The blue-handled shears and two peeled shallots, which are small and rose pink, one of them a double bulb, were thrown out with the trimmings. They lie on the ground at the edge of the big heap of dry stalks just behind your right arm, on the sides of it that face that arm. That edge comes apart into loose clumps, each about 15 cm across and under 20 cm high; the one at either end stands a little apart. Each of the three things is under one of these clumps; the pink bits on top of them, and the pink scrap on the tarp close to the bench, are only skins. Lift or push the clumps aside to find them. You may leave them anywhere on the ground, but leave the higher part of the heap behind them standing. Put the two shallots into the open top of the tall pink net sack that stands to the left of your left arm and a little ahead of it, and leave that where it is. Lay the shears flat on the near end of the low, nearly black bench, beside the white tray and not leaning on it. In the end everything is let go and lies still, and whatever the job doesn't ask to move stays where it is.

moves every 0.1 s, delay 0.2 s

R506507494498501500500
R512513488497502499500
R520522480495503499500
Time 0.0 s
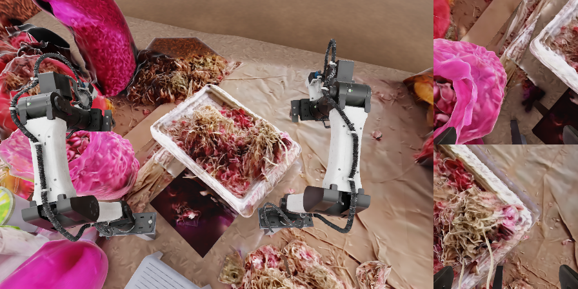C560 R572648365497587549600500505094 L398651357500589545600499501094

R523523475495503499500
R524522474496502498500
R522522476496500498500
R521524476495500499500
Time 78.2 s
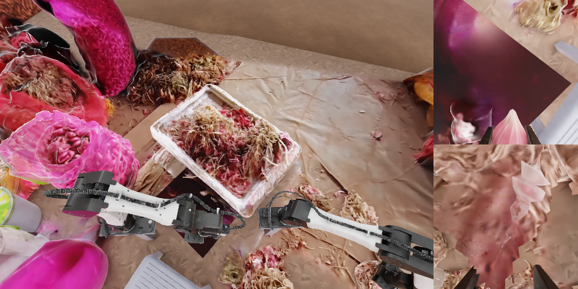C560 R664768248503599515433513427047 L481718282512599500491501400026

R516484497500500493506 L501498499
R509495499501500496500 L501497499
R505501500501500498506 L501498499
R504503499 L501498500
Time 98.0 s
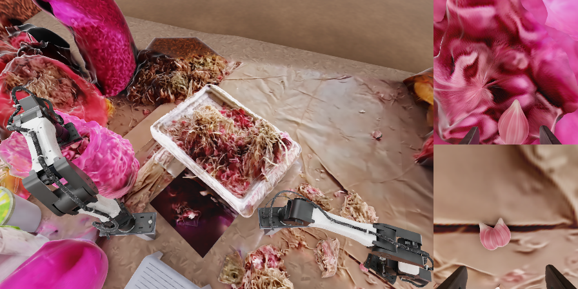C560 R680799252508600497584491446069 L358680356477594525581504559053

R495519503501494502500
R499510502501497501500
R499504502
R498503501
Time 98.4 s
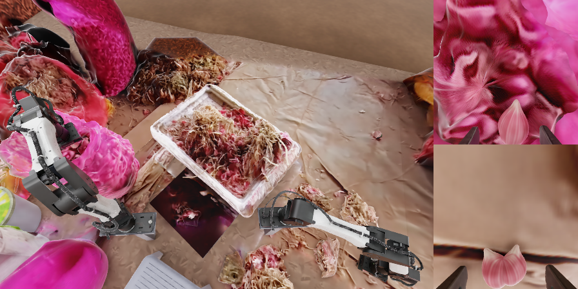C560 R678807252506600498589494454069 L358680356478594525581504559053

R495504502501500501495
R494505503501500502495
R494505503501500502492
R494504503500500502492
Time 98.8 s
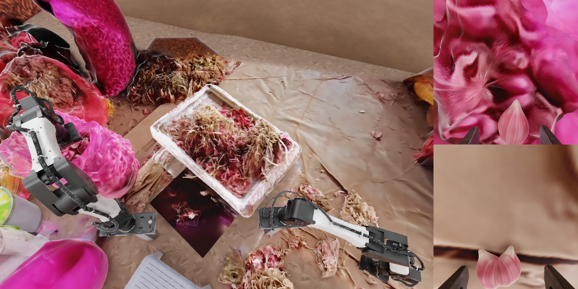C560 R679807252507600498589493455065 L358680356478594525581504559053

R495504502500500501492
R496503501500500501492
R497502501500500501492
R497502501500500501492
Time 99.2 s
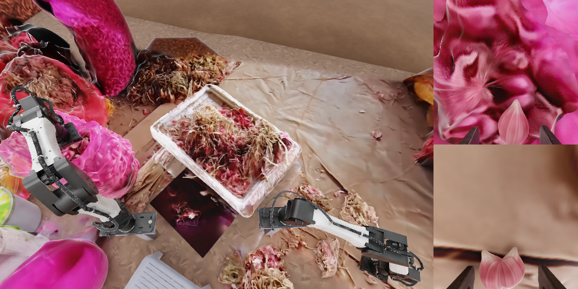C560 R678807252506600498589494455053 L358680356478594525581504559053

R497502501500500501492
R497502501500500501492
R497502501500500501492
R498501501500500500492
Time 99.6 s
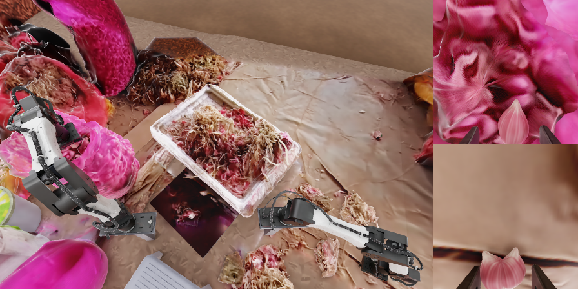C560 R678807253505600499589495455042 L358680356478594525581504559053

R499501500500500500492
R500501500500500500492
R500500500500500500492
R500500500500500500495
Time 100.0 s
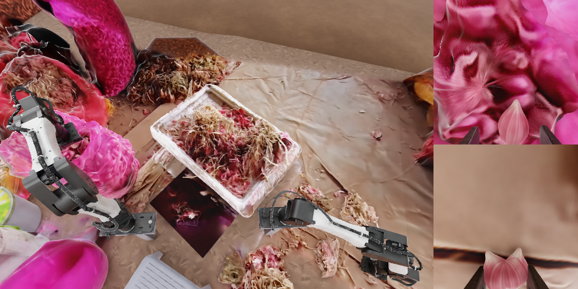C560 R678808253505600499589495455035 L358680356478594525581504559053

R500500500500500500495
R500489500500500500506
R500478500
R500457500
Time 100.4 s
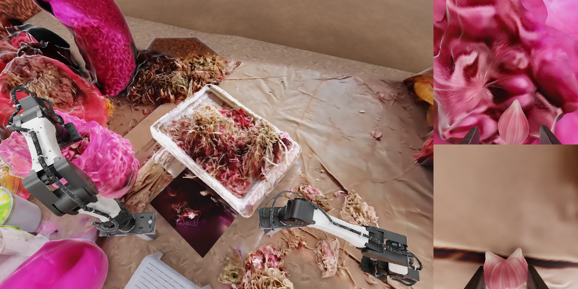C560 R678808253505600499589495455035 L358680356478594525581504559053

R501436499
R517435493498500496500
R533440486496500492500
R535456486496500491500
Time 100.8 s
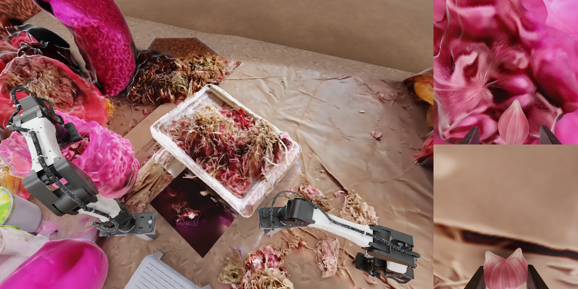C560 R669801256497600502589504455035 L358680356478594525581504559053

R522472491498500494500
R517478493498500496500
R517478493498500496500
R517478493498500496500
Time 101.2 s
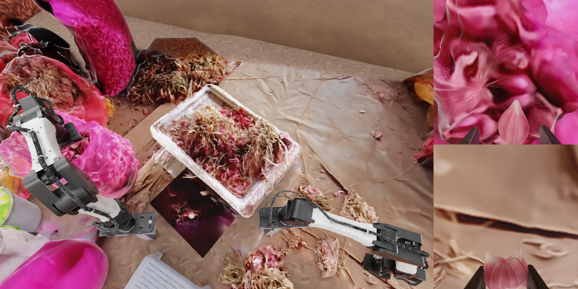C560 R673796254501600500589499454035 L358680356478594525581504559053

R517478493498500495500
R518478493498500495500
R517480493498500495500
R512486495499500497500
R506494498
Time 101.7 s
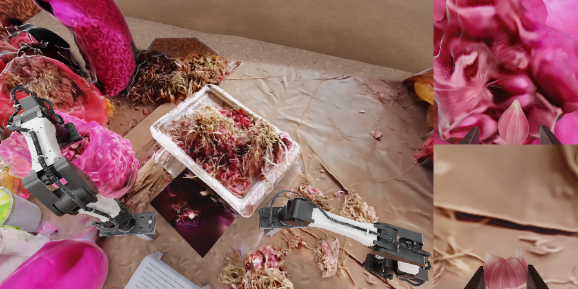C560 R676792253504600499589497455035 L358680356478594525581504559053

hold
R498503501
R498503501
R499503500
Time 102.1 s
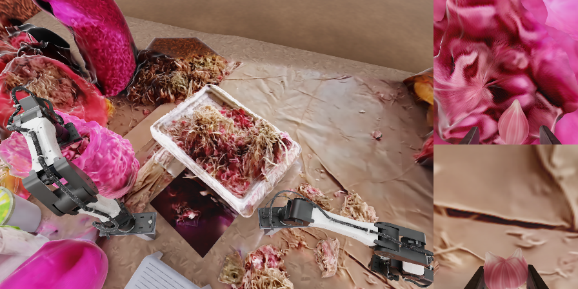C560 R678790253505600499589495455035 L358680356478594525581504559053

R499503500
R499503500
R498503501
R498504501
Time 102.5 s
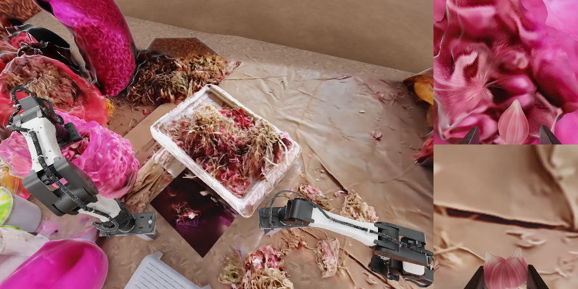C560 R678790253505600499589495455035 L358680356478594525581504559053

R498504501
R498503501
R498504501
R498504501
R498503501
R497504501
R497504501
R495493504
R492483507
R487463512
R493438513
R504416514497500493500
R515430507496500491500
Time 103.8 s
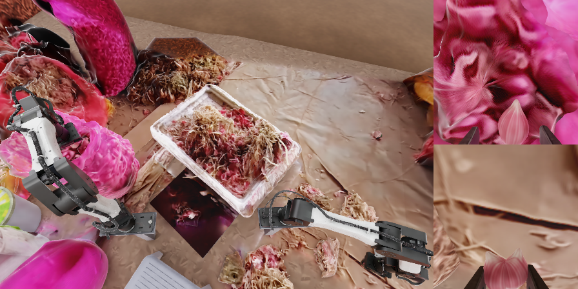C560 R668787257496600502589504455035 L358680356477594525581504559053

R507434510497501492500
R492441517498502496500
R474437527
R476430531499501497500
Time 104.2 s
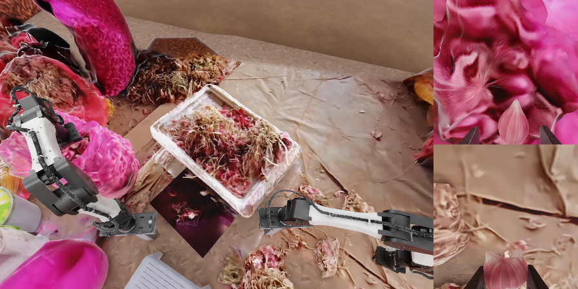C560 R669766261503600500590498457035 L358680356477594525581504559053

R477426532499501495500
R472431534499501496500
R466437536500501497500
R461444540
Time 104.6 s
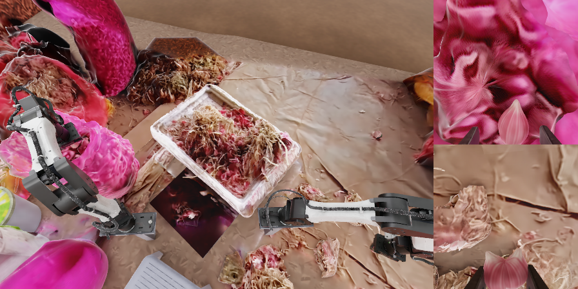C560 R661746271506600499591494459035 L358680356477594525581504559053

R458446542501501499500
R457447542
R456448542501502499500
R454449542501502499500
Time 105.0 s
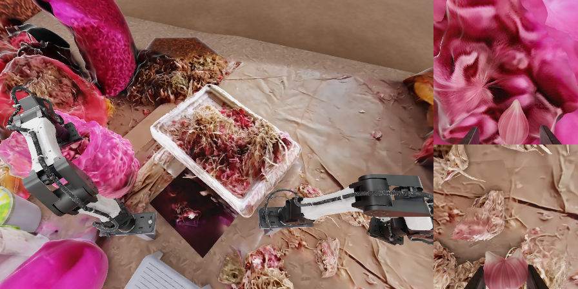C560 R650728284508600499592492462035 L358680356477594525581504559053

R451451542
R449454542502502501500
R448456542502502501500
R446459542503500502500
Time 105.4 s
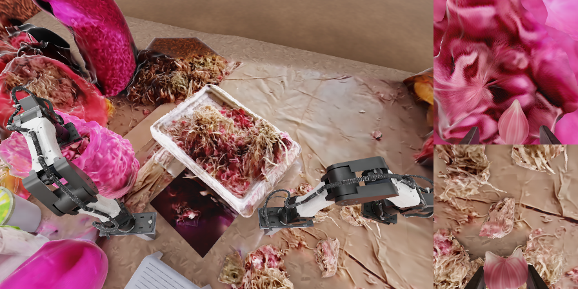C560 R638711299512599501593489465035 L358680356477594525581504559053

R445461542503499502500
R446464540504498502500
R449465540504497501500
R457469534504498500500
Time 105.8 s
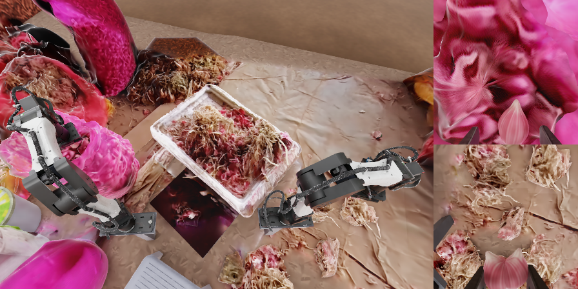C560 R625699313513599504595488472035 L358680356477594525581504559053

R464471530504499499500
R469474525504501499500
R468477524504500499500
R468478524504498498500
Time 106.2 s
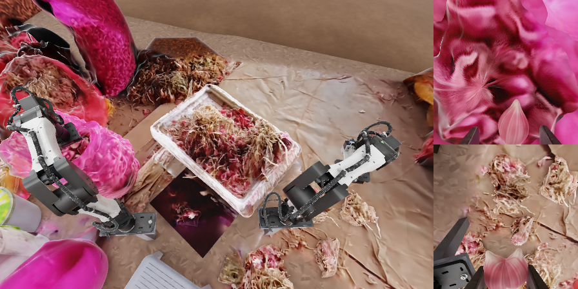C560 R610690326511599509598490482035 L358680356477594525581504559053

R467479523505497497500
R467480522505496498500
R467482521504495498500
R466485520504493499500
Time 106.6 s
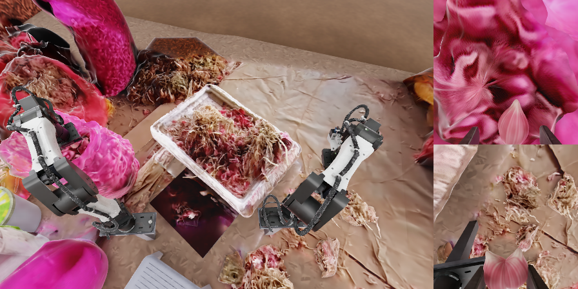C560 R598685335510599513599491492035 L358680356477594525581504559053

R464488518504492499500
R464490516504492499500
R463490515505491499500
R463491513506491499500
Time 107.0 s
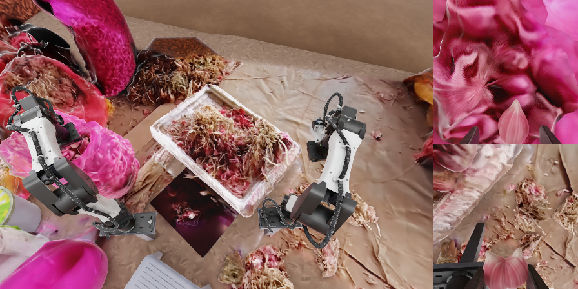C560 R587683341506599514600493506035 L358680356477594525581504559053

R462492511506491499500
R461494509506491499500
R461496507505490500500
R462498504504490500500
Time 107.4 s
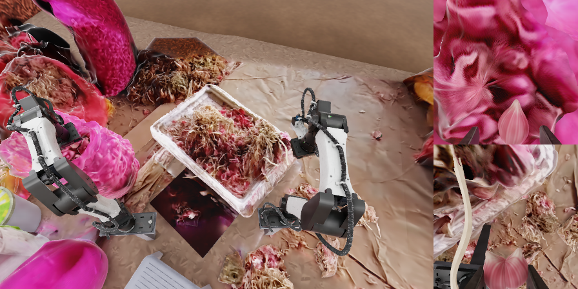C560 R570682346501599516596495526035 L358680356477594525581504559053

R463499502503490500500
R462501500503489500500
R462503499503489500500
R462506497502490500500
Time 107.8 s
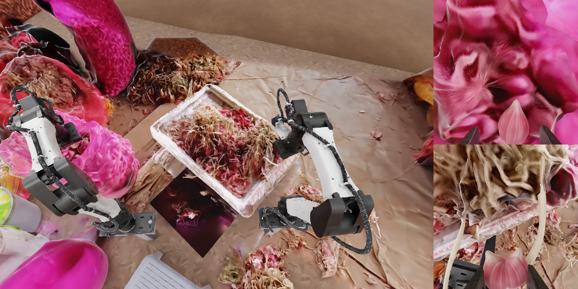C560 R558682346497599516591496541035 L358680356477594525581504559053

R463508495502490500500
R464511492502490501500
R464514490502490501500
R465515488503491501500
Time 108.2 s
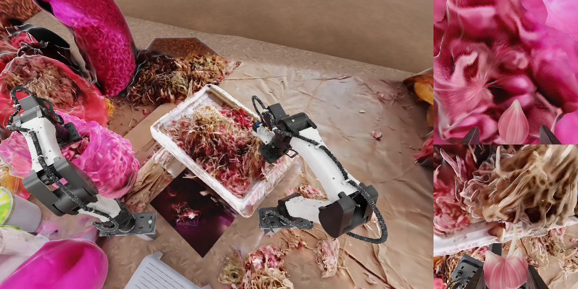C560 R542684341493599512580498560035 L358680356477594525581504559053

R465516488503492500500
R466516486503493500500
R467517486503493500500
R470518484503494499500
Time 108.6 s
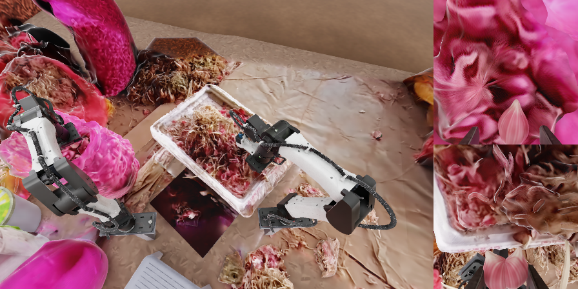C560 R532687334492599509570500571035 L358680356477594525581504559053

R471518484504495499500
R472519482504495499500
R472520482505495500500
R472520481504495500500
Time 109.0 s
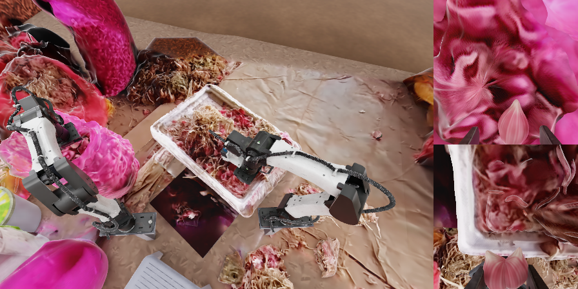C560 R521693324494600504558500581035 L358680356477594525581504559053

R471520481504495500500
R470520481504495501500
R471520481504495501500
R470520480504495501500
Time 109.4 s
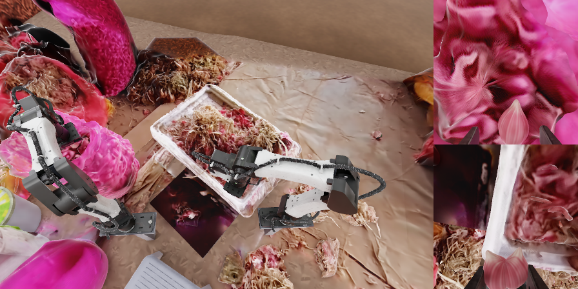C560 R512699314496600502547500588035 L358680356477594525581504559053

R470520480504495501500
R468519479504494502500
R465516479503494504500
R462514479503493505500
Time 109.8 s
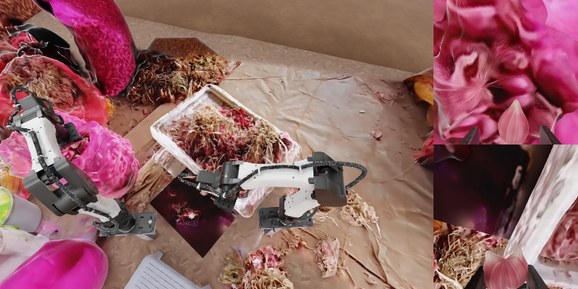C560 R505707304501600501537499593035 L358680356477594525581504559053

R459513478502493506500
R459513477502493505500
R460514475501493505500
R461515474500492505500
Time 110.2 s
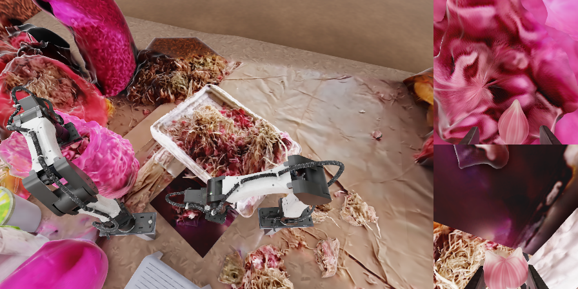C560 R496713295503600501526498597035 L358680356477594525581504559053

R462516474500491504500
R466519477500492504500
R470520480499494504500
R477517486499496504500
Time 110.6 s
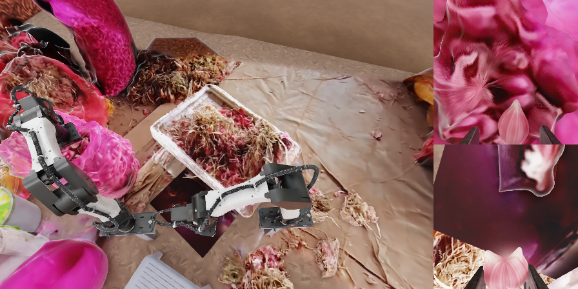C560 R487719286504600501515498599035 L358680356477594525581504559053

R482516492500498505500
R485515495500499506500
R488515497500499506500
R492516498500499504500
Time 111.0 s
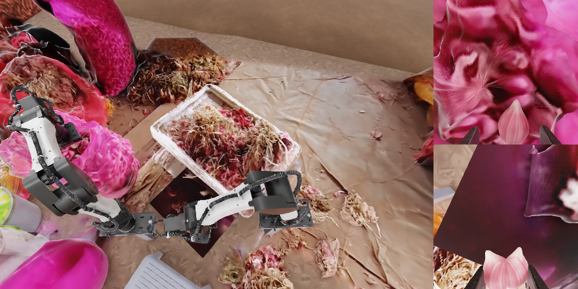C560 R484724283505600500512499599035 L358680356477594525581504559053

R496513499
R498513500
R499512500
R500514500
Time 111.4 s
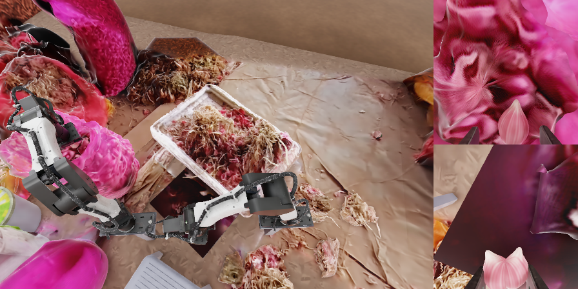C560 R481728282502600500512500599035 L358680356477594525581504559053

R501515500
R501513500
R500510500
R500509500
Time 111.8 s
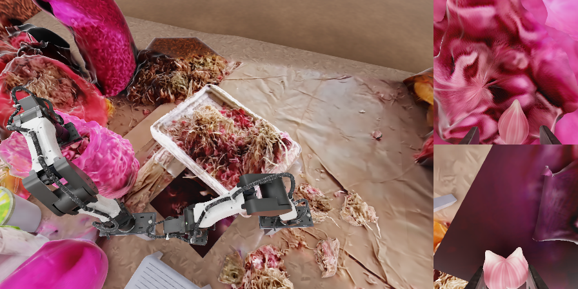C560 R481730282502600500512500599035 L358680356477594525581504559053

R500508500
R501507500
R501506500501500501531
R501506500501500501531
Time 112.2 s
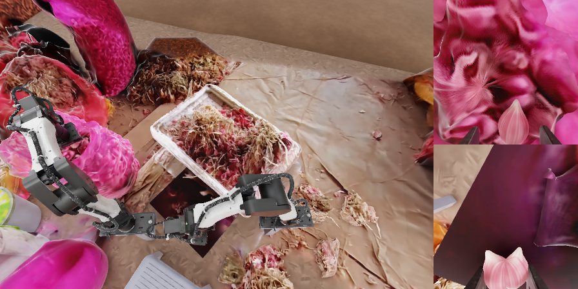C560 R481731282501600500512500599035 L358680356477594525581504559053

R501506500501500501518
R501505501
R500503501
hold
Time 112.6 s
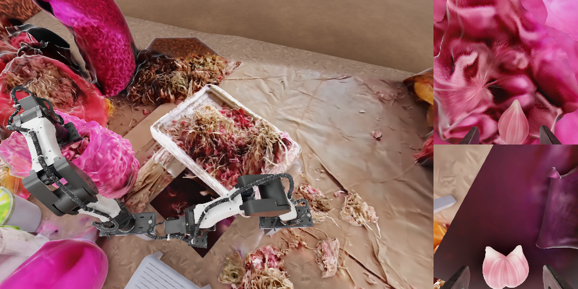C560 R481732282501600500512500599065 L358680356477594525581504559053

hold
hold
hold
hold
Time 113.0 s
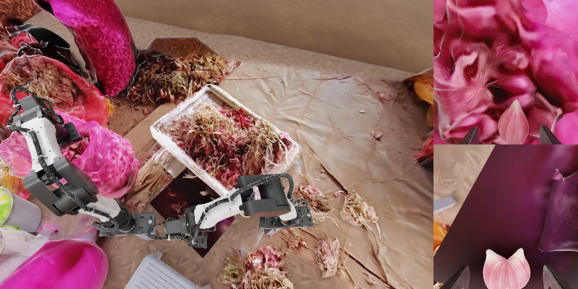C560 R481732282500600499512501599065 L358680356477594525581504559053

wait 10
R502489500 L501489499501502501500
R503478499 L503479497501503502500
R516462493500496500500 L507459494502506504500
R526446488500493501500 L511445489502508506500
R530450486499491503500 L520446485501512506500
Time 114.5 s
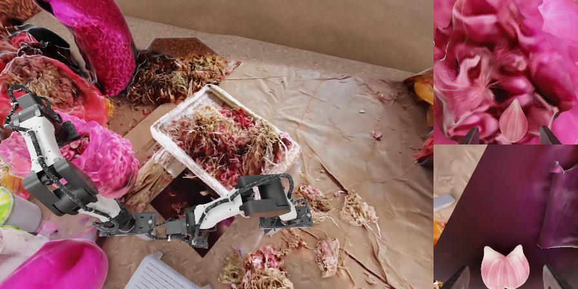C560 R483732282502600500511499599065 L358676356476593526581504558053

R533466489500491502500 L529453481501515506500
R535486494500491499500 L536464480499517505500
R526494497501493498500 L529479484497514503500
R526493493500491500500 L533487488498517503500
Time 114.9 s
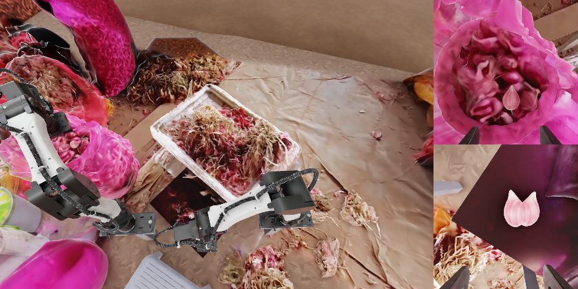C560 R492721277500600500503500600065 L363658354472589535587509549053

R528491488499488503500 L539495489498521503500
R532493484497482503500 L548497489499525503500
R527495482495477504500 L551500487499526503500
R517497483493474504500 L551505488499526503500
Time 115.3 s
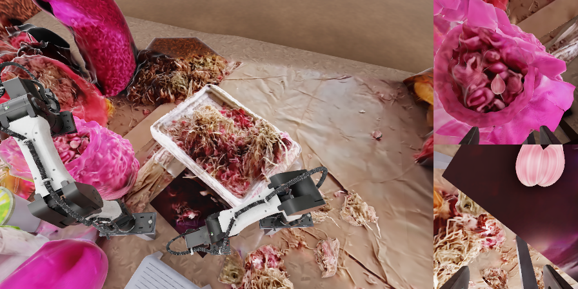C560 R502722275504600502494498600065 L371653353473588539593513535053

R511498482491472504500 L551509489499526502500
R508498481489471504500 L550513489498526502500
R508498479487471504500 L548514488497526501500
R508499478487470503500 L547516487495525501500
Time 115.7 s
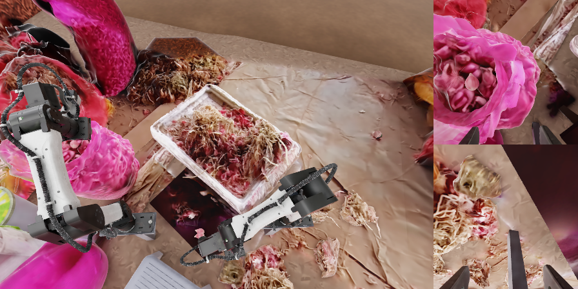C560 R511724272506600502471500596065 L387652350480586547598517510053

R508499477486470503500 L545519486493525500500
R508500476486469503500 L545522484492524500500
R509502476486469503500 L542525481491523501500
R510503476486469503500 L542525480491523501500
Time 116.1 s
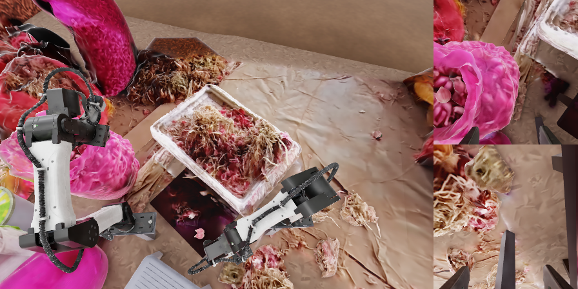C560 R517727268508600496443508582065 L403655348492587548596519480053

R510504476485469502500 L540526480491522501500
R510506476485469502500 L538526480491522502500
R511508476486469501500 L537526480491521502500
R514512477484470500500 L536525480491521502500
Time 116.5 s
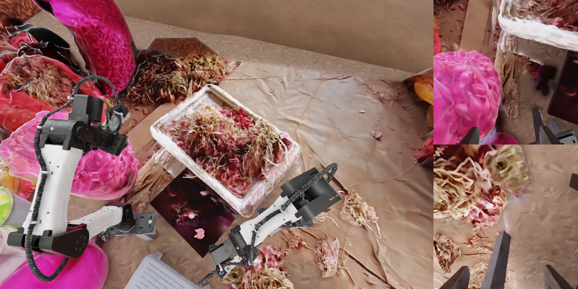C560 R521730264511599491422514562065 L418661344504591542587517454053

R516515478483471498500 L536525480491520502500
R518517478479473497508 L536526481491520503500
R518518475476474496508 L537527483491520503500
R519519475474476496509 L528524488492515502500
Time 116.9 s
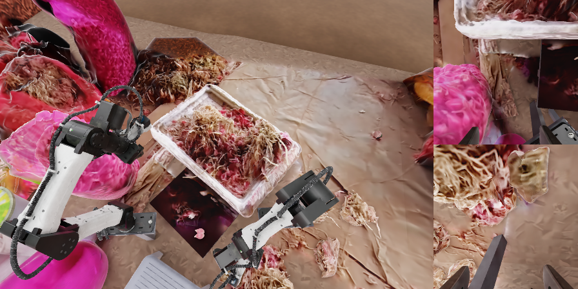C560 R527736261518597486410522537069 L431666339512593534572515433053

R518519474472476496506 L520520492494510501500
R518520474471477496508 L512513497497505500500
R517521474470477496506 L509510499498503499500
R516520475471479497508 L506509500
